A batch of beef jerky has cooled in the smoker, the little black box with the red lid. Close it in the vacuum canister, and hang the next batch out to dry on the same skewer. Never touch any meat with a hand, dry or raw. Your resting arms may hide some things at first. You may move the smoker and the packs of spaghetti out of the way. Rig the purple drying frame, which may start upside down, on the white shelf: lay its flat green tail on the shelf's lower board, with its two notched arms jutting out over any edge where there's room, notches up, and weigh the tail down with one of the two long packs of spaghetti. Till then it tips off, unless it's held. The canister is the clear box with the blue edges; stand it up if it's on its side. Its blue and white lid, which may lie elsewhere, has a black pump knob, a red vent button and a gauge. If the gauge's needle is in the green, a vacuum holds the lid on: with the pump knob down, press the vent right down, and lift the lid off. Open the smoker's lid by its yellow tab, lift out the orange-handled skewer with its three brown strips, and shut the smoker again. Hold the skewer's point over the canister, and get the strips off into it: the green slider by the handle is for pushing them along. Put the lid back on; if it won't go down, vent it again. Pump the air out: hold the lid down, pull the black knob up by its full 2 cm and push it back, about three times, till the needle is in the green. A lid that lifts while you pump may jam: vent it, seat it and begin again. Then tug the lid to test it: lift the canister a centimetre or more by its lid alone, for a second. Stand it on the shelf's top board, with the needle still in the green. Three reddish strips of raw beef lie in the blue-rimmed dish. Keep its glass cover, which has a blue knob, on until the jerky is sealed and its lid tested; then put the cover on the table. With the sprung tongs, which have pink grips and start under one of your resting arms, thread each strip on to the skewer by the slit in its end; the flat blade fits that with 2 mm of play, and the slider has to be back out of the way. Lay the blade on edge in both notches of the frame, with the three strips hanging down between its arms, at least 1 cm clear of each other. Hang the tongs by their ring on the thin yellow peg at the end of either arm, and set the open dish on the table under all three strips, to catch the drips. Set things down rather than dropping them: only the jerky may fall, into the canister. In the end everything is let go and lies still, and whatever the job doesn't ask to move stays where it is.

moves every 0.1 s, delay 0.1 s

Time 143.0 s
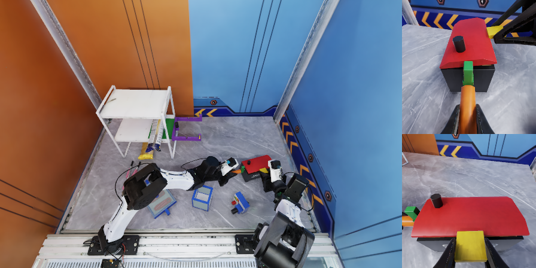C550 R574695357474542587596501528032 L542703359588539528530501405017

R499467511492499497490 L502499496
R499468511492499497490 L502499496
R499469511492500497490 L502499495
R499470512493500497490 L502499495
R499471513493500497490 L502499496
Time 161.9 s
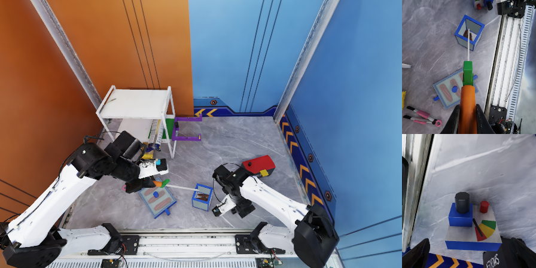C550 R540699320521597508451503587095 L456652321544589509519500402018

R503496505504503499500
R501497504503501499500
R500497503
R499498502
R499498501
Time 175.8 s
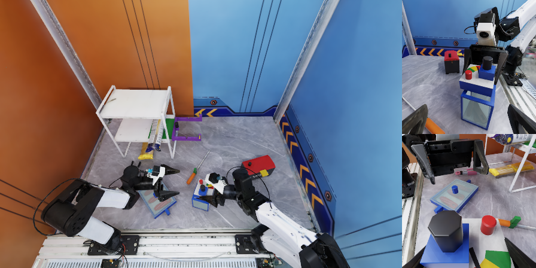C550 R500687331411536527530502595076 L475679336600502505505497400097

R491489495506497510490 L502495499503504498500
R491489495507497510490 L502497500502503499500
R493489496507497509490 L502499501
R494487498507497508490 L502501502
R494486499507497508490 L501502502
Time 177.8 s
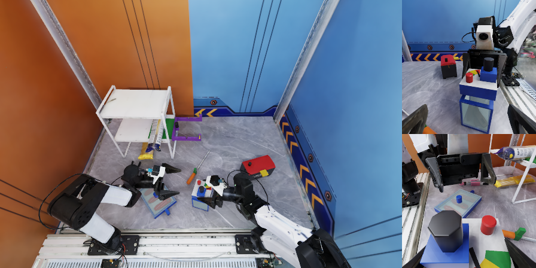C550 R498684329407525526527501596076 L476678336600500500500501400097

R500504502501502500490
R499508502500503500490
R500509503500503500490
R501514502499503499490
R501515502499503499490
R501514502
R501514502
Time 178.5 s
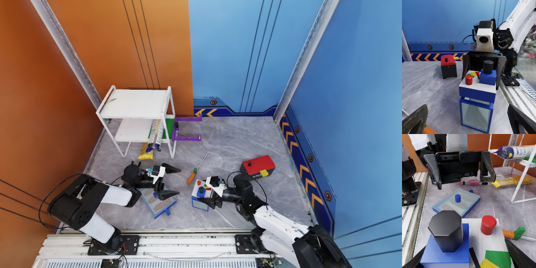C550 R498687329407525527528499596076 L476678336600500500500500400097

R501512502
R501512502
R501510502
R501507502
R501505501
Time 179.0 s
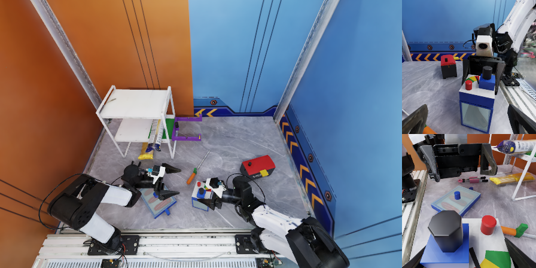C550 R498690330407525527528499596076 L476678336600500500500500400097

R501505501
R501506501
R501507501498502499490
R501506500497502499490
R501505500
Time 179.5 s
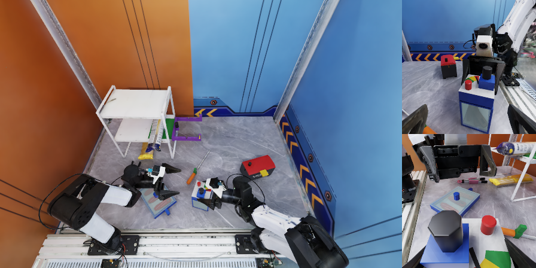C550 R498690330407524528529498596076 L476678336600500500500500400097

R502505500
R502505500
R502504500
R501504500
R501504500
R501504500
R501504500
R501504500
R501504500
R501504499
R501503499
R501503499
R501503499499500499523 L505505499500504500500
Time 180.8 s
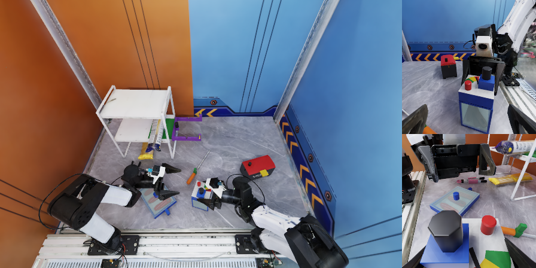C550 R498690330407524529529499596076 L476678336600500500500500400097

R501503499499500499523 L509510497500509500500
R510501496499500499521 L518518495500516500500
R518496493 L523521491502522499500
R529490489 L522517489503521498500
R535489483501496500500 L516511487504518498500
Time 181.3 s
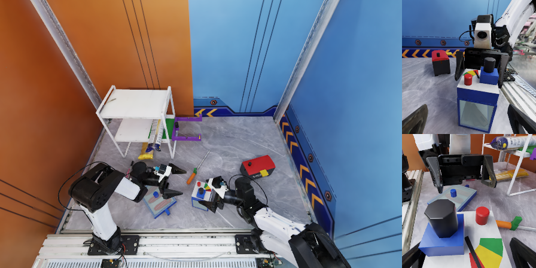C550 R502690330409525533534500594097 L481686337599501487487496401097

R532494479499493499500 L509503487505514498500
R525495477496490497500 L505499490504509498500
R518492477495487495500 L503499492503506499500
R507484481496486494494 L502500493501503499500
R498478484500485495494 L502500494
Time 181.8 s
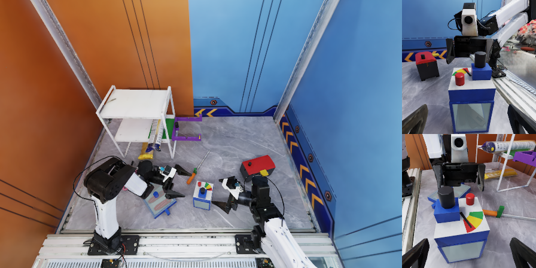C550 R515685329410528534535498594096 L484688335597500474474500403097

R493481485500485495493 L502500495
R492483487499486495500 L502500495
R492479489500486494492 L501501496
R492474491502485493493 L501501497
R491471493502483489487 L500501498
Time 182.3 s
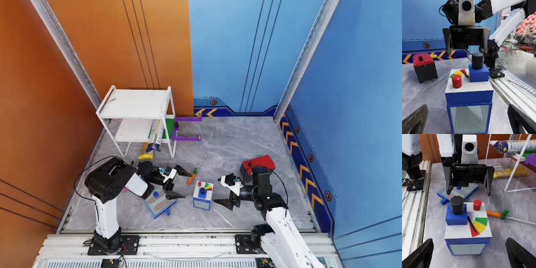C550 R514679327410536523523496597085 L485687334596500472472501404097

R490471493502482486490
R490474493502480483485
R491478491501480482490
R493483490501480481484
R494486489500480480489
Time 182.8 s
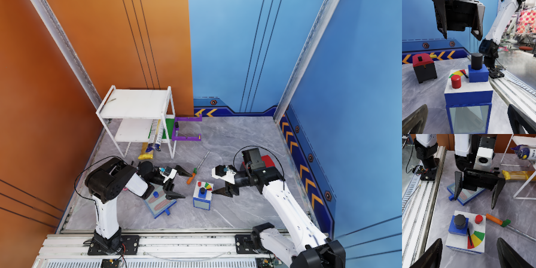C550 R509669329415553506501491600062 L485687334596500472472501404097

R495491490500480480487
R496495490500479479492
R497500490500480479495
R497502490499480480500
R499505491499482482500
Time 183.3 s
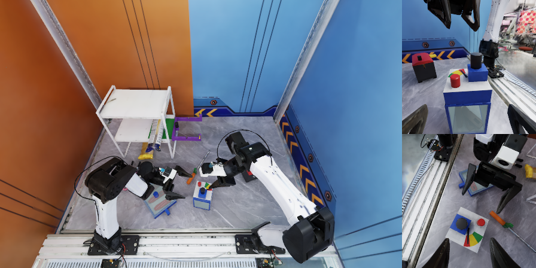C550 R505666329432573489475491597047 L485688334596500472472501404097

R500506492499485484500
R501506491499486486500
R501503492499489490500
R501502493498490492500
R500503494498491492500
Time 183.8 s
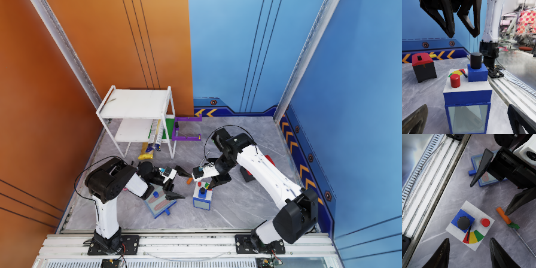C550 R504669329449584481459496591047 L485688334596500472472501404097

R499501493498492494500
R499499493498494496500
R501496493497496498500
R501495493497497500500
R500495493497497500500
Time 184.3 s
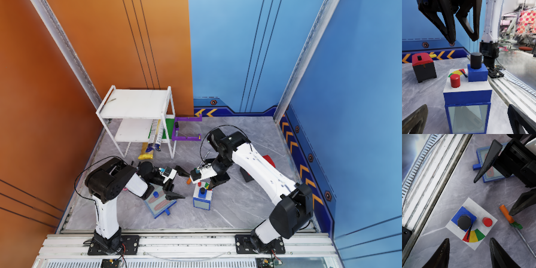C550 R504671329456587480455498589047 L485688334596500472472501404097

R500495493497497500500
R499495494497498501500
R499497495498498501500
R499499496
R498499497
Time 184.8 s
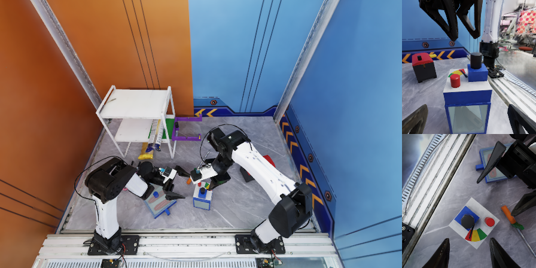C550 R504670328457587478453499588047 L485688334596500472472501404097

R498499498
R498499499
hold
hold
hold
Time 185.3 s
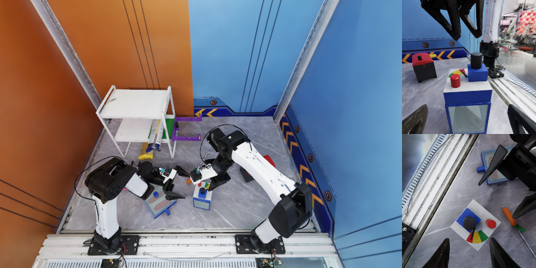C550 R504670327456587476452500588047 L485688334596500472472501404097

hold
R498507500500497500500 L505500499500499500500
R496513498500494500500 L511500497500498500500
R492521496500493500500 L520500494500495500500
R490527495500494500500 L524499494500494500500
R491526496500496500500 L522498497501493500500
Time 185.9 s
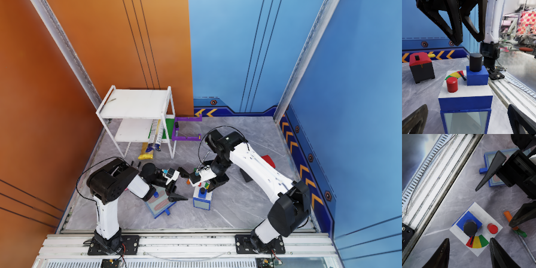C550 R502672326457587473448500585047 L489689331596500473473499404097

R492520499 L519495502502493499500
R494514502 L515493504503494498500
R496511501 L513493504503495498500
R497510501 L512492503503497498500
R498510500 L511492504504498498500
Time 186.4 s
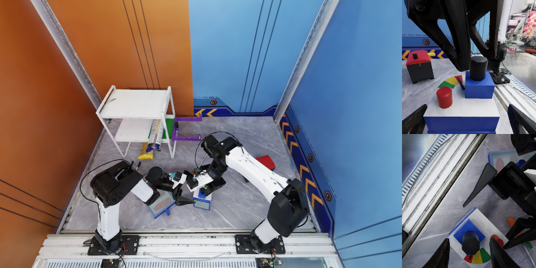C550 R500678325458586472444499583047 L496690329598501478478496402097

R498508500 L511491504504498498500
R499507500 L511491504504499497500
R500506500 L511491503504499497500
R501506499 L508491504504499497500
R501507499 L506492504504499498500
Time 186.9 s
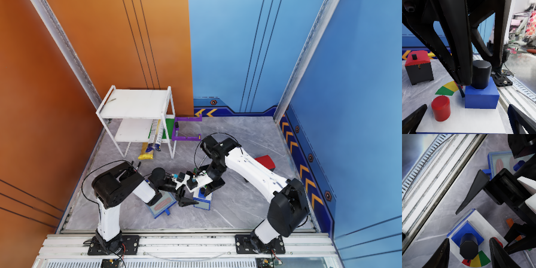C550 R499678325458586473444498583047 L499690329598501479479496402097

R501505499 L504493505504500498500
R500502500 L503493505504500498500
L503491504504500497500
L503492504504500497500
L502492503504500498500
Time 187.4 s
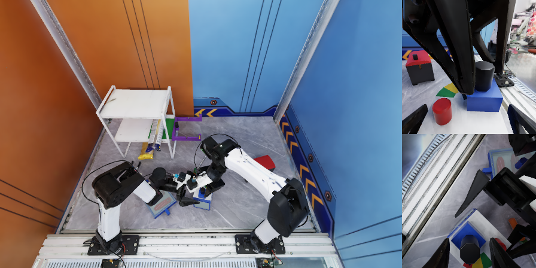C550 R499680325458586473445500584047 L500689329598501480480497402097

L501494502503500498500
L500496501
L500496500
L500497500
L500497500
L500497500
L500497500
L500497500
L500498500
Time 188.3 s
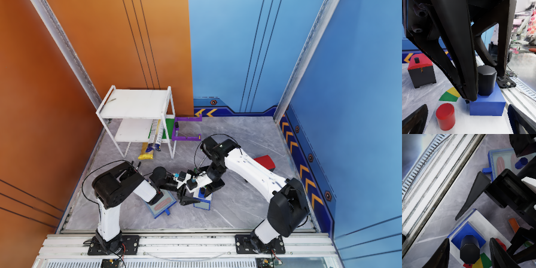C550 R499680325458586473445500584047 L500688330598500480480499402097

hold
hold
hold
hold
R500500500500500500460 L500500500500500500460
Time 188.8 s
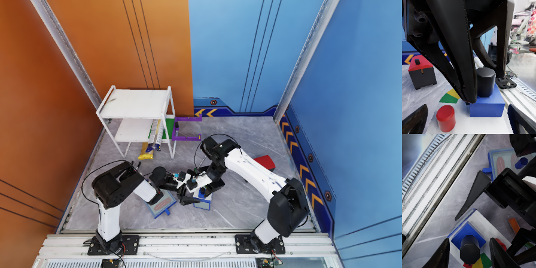C550 R499680325458586473445500584047 L500688330598500480480500402097

R500500500500500500460 L500500500500500500460
R500500500500500500473 L500500500500500500460
R500500501501500500482 L500500500500500500460
R500500501501500500482 L500500500500500500460
R500500501501500500482 L500500500500500500460
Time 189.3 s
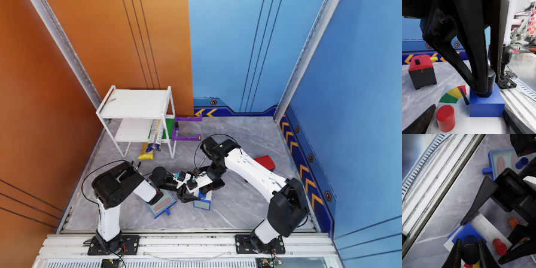C550 R499680325458586472445500584020 L500688330598500480480500402076

L499506499498500502490
L498511498496500504490
R500497501 L498511498496500504490
R500494500 L498511498496501504490
R500486500 L498511498496501504490
R500478500 L499511498496501504490
R500474500 L499511497496501504490
R500472500 L499512497495501504490
R500479500 L498512497495501504490
R500484500 L498512498495501504490
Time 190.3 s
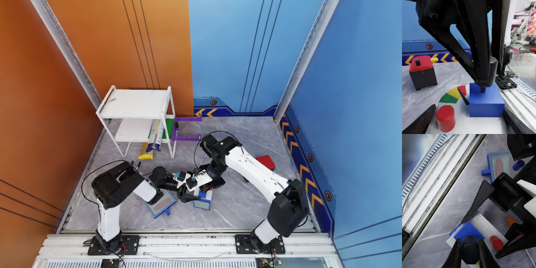C550 R499676325458587473445500584020 L500687330598500480480501402076

R500496500 L498512498495500504490
R500504500 L499512497495500504490
R500513500 L499511497495500504490
R500520501 L499510499496500503490
R500522501 L498510499496500503490
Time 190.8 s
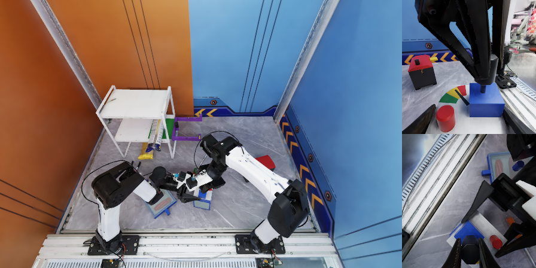C550 R499677325458587473446500584020 L500688330598500480480501402076

R500519501 L499509499496500503490
R500512501 L499509499496500503490
R500511501 L499509499496500503490
R500502502 L499509500496500503490
R501494501 L499509499496500503490
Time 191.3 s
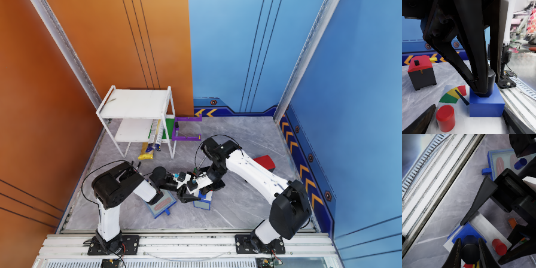C550 R499680324457586474446498584020 L500688330598500480480501402076

R500486502 L499509499496500503490
R500478502 L499509499496500503490
R500474501 L499509499496500503490
R500475501 L499508499497500502490
R500482501 L499508499497500502490
R500487501 L499508499497500502490
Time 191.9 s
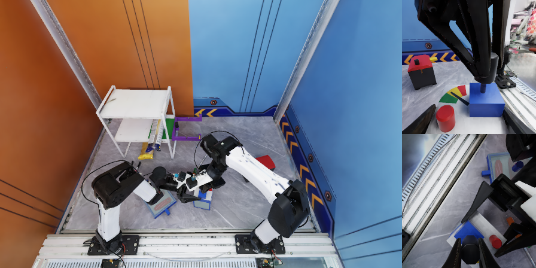C550 R499675324458587473446500584020 L500688330598500480480501402076

R500497501 L499508499497500502490
R500504501 L499508499497500503490
R500513501 L499508499497500503490
R500522501 L499508499497500503490
R500526501 L499508499497500503490
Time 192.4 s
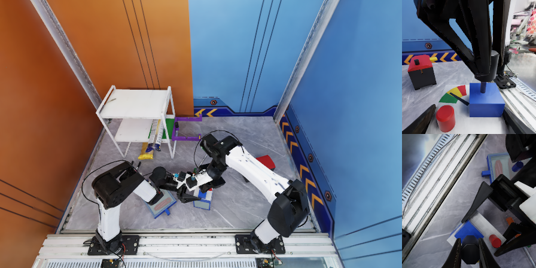C550 R499676324458587473446500584020 L500688330598500480480501402076

R500525502 L499508499497500503490
R500517502 L499508499497500503490
R500512502 L499508499497500503490
R500502501 L499508499497500503490
R500494501 L499508499497500503490
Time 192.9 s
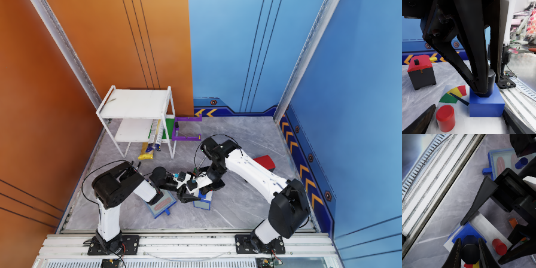C550 R499680324458586473446500584020 L500688330598500480480501402076

R500486501 L499508499497500503490
R500478501 L499508499497500503490
R500476501 L499508499497500503490
R500478501 L499508499497500503490
R500486501 L499508499497500503490
R500490501 L499508499497500503490
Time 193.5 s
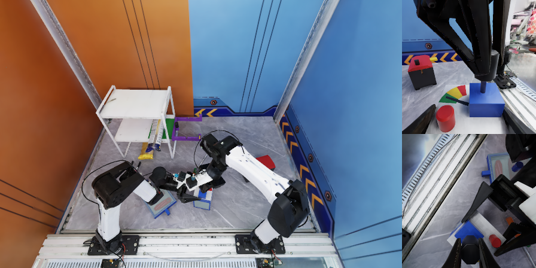C550 R499675325458587473446500584020 L500688330598500480480500402076

R501497501 L499508499497500503490
R500505501 L499508499497500503490
R500512501 L499508499497500503490
R500518501 L499508499497500503490
R500521501 L499508499497500503490
R500521502 L499508499497500503490
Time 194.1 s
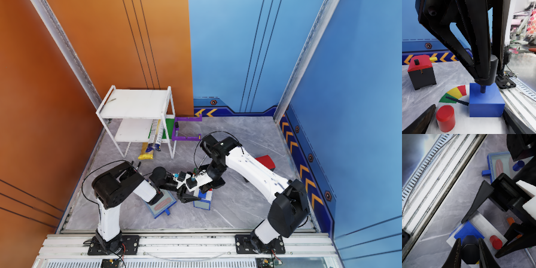C550 R499677324458587473446500584020 L500688330598500480480501402076

R500519502 L499508499497500503490
R500516502 L499508499497500503490
R500512501 L499508499497500503490
R500511501 L499508499497500503490
R500508501 L500508499497500503490
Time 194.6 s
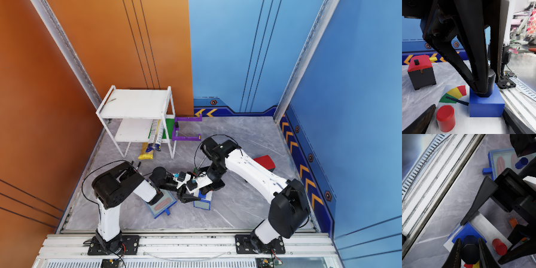C550 R499680324458587473446500584020 L500688330598500480480501402076

R501505501 L500508499497500503490
R500502501 L499508499497500503490
R500500502 L499508500497500503490
L499508500497500503490
L499508499497500503490
L500508499497500503490
L499508499497500503490
L499508499497500503490
L499508499497500503490
L499508499497500503490
L499508499497500503490
L499508499497500503490
L499508499497500503490
L499508499497500503490
L499508499497500503490
L499508499497500503490
R500500500500499500527 L500504499499500501490
R500500500500499500527 L500500500500500500490
R502495502500500500523
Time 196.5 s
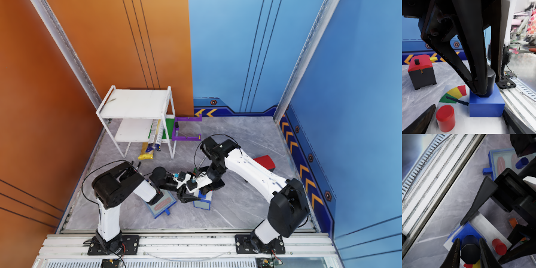C550 R499680325458587473445499584033 L500688330598500480480500402076

R506492502
R510484504
R514480505
R513484503498501498500
R513488499497500498500 L500492500
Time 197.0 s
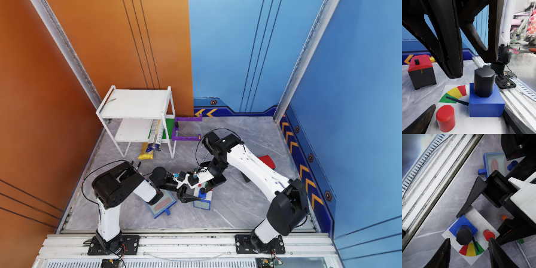C550 R500674328456587475445496583045 L500688330598500480480500402076

R512490497496500497500 L500484500
R510494498496500498500 L500482500
R507498497497501498500 L500480499
R506502496497501498500 L500478499
R504502496497501498500 L500476499502501497490
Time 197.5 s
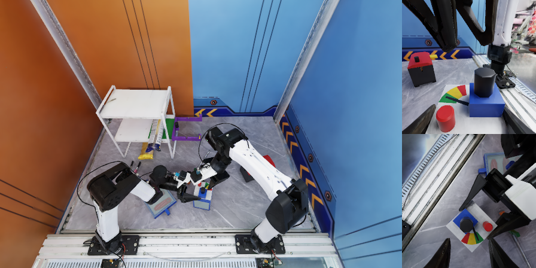C550 R503670328457587474444497583045 L500687330598503481481497402076

R504502497497501498500 L500473499503501496490
R503502497497501499500 L500473499504501495490
R503502498 L500474499505501495490
R502502499 L500474499506501494490
R501502499 L501474499506501494490
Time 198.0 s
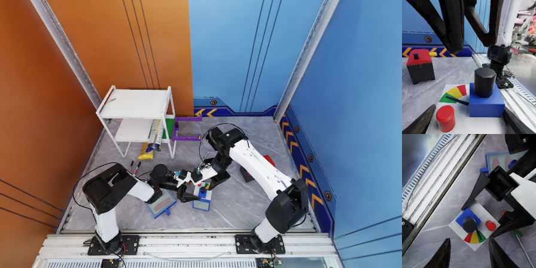C550 R504670328458587473444499583045 L500687330598505481481493402076

R500502498 L501474499506501493490
R500502498 L501474499506501493490
R500502499 L501475500507501493490
R500502499 L501476500507501493490
R500502499 L501476500508501492490
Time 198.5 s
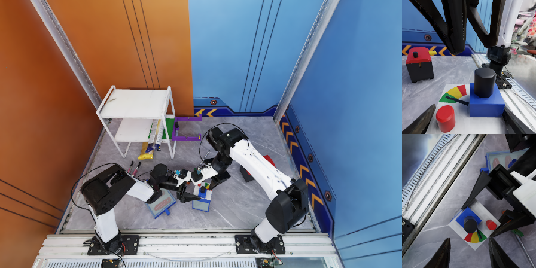C550 R504670328458587473445499583045 L500687330598506480481490402076

L501477500510501492490
L501478501510500492490
L501480502511500492490
L502483502510500493490
L502487502508500494490
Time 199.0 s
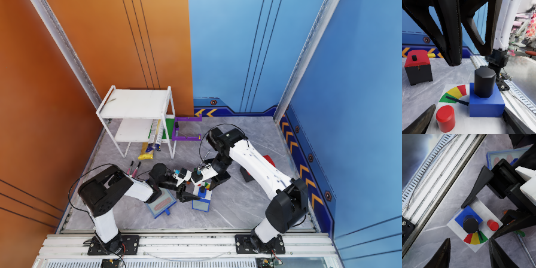C550 R504670328458587472445500583045 L500684329598504479480491402076

L502489502507500495490
L502491503506499496490
L502494503504499497490
L502497503
L501499503
